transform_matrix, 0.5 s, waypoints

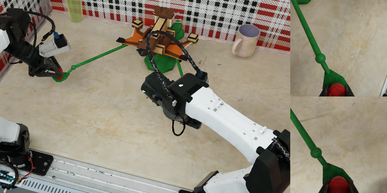R 184 -199 200, 59 -22 -78, -27 -96 7, 24. L 227 241 202, 27 -56 -79, -87 -49 5, 24. Camera -397 -216 952, 62 17 -77, 27 -96 0
right matrix: 0.766 -0.265 0.586 0.184 -0.167 -0.962 -0.216 -0.199 0.621 0.067 -0.781 0.200; gripper: 0.024
left matrix: 0.412 -0.870 0.269 0.227 -0.670 -0.490 -0.558 0.241 0.617 0.050 -0.785 0.202; gripper: 0.024

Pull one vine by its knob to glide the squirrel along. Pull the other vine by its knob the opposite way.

right matrix: 0.732 -0.388 0.561 0.193 -0.245 -0.917 -0.315 -0.227 0.636 0.093 -0.766 0.196; gripper: 0.020
left matrix: 0.476 -0.814 0.334 0.241 -0.630 -0.580 -0.517 0.264 0.614 0.036 -0.788 0.198; gripper: 0.020
